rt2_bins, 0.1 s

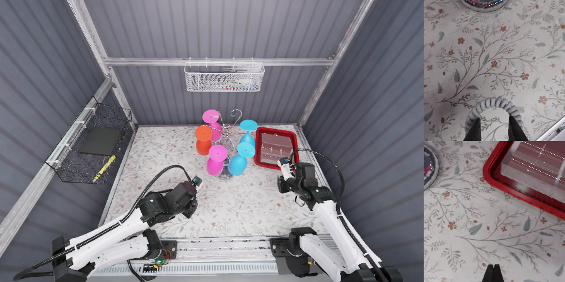R 258 -271 131, 64 15 -75, 24 -97 1, 0. L 156 131 149, 45 -34 -83, -60 -80 0, 23. Camera -126 54 878, 64 -1 -77, -2 -100 0

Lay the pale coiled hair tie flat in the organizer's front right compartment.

0 126 131 128 128 130 130 255 125 121 121 128 127 123 178
